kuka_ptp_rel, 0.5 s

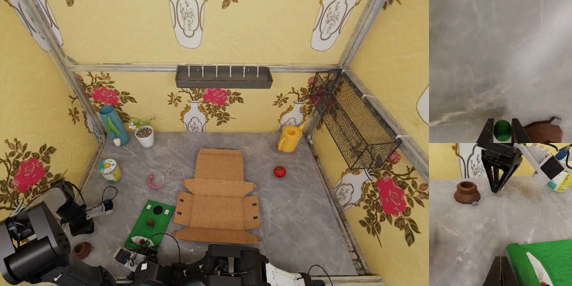R joints 85 134 73 43 25 -2, 123 274 45, 50 82 -30, 87 -47 17, 0. L joints 34 96 56 -54 -1 88, 213 452 27, -7 -3 -100, -81 -58 8, 16. Camera -68 -16 845, 66 -2 -75, -2 -100 1

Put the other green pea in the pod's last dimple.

L: PTP_REL {A1 -1.38, A2 -0.36, A3 0.14, A4 -0.53, A5 0.26, A6 0.08}
L: GRIP(8.9)
